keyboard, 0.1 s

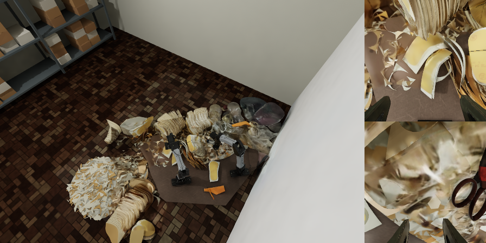R 373 1899 911, 1 100 -2, 39 2 92, 44. L -98 1652 821, -8 88 47, 99 1 16, 92. Camera 1973, 0 83 55, 100 0 0

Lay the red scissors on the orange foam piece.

R> a4 f2 w14 e1 x1
